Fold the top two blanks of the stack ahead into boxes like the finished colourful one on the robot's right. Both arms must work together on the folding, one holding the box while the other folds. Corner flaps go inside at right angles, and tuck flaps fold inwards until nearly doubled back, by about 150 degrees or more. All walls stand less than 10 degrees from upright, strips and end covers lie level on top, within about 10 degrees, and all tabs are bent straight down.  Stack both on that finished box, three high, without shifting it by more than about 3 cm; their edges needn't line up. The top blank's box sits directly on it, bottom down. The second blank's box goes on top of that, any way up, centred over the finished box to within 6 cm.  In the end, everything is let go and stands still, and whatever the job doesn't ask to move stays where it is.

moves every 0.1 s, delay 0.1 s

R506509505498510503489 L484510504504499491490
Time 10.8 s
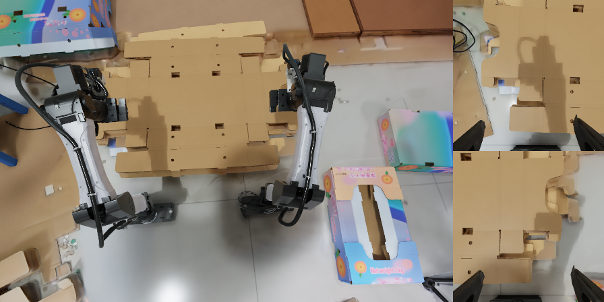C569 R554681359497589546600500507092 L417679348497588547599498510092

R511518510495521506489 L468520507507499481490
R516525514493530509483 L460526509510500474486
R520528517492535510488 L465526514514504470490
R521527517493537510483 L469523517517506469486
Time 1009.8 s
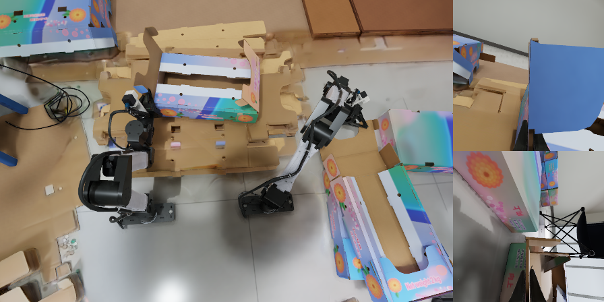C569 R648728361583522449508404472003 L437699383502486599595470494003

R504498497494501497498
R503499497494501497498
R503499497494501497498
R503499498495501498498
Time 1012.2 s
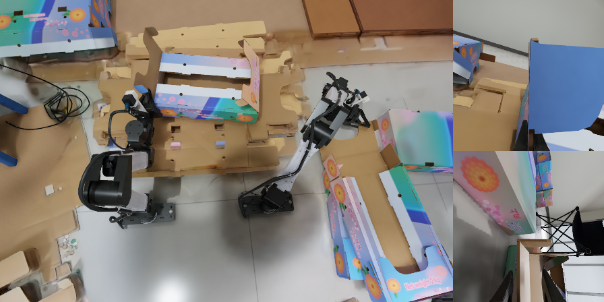C569 R648730361584517448503404473029 L437699383502486599595470494003

R466477501494486503500
R466472501494486503500
R467476498492486504500
R474475494499492508500
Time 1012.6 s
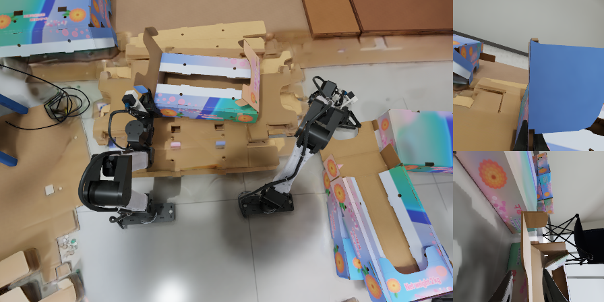C569 R639728362590516460504404472029 L437699383502486599595470494003

R481471492506498512500
R489464495523504509494
R493458501537507504494
R492458498540509505493
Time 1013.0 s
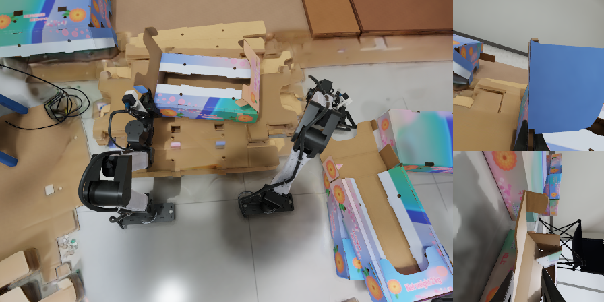C569 R632723358588528461521405478026 L437699383502486599595470494003

R490462494537509507500
R488467488535509508494
R487472482534509509500
R484476475532509511495
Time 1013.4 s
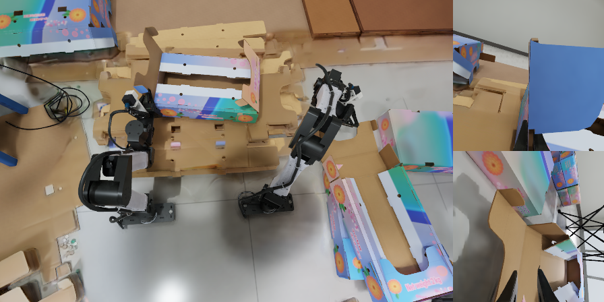C569 R629714355581547465525418448018 L437699383502486599595470494003

R481481470530508512500
R477487464528507513495
R475493462526506514500
R474496462525506515500
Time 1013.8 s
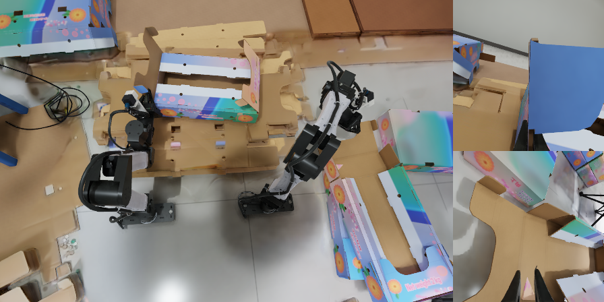C569 R624707345572564474526440424012 L437699383502486599595470494003

R474496463524505515500
R473497464524505515500
R472497465524504515500
R472498466525504515495
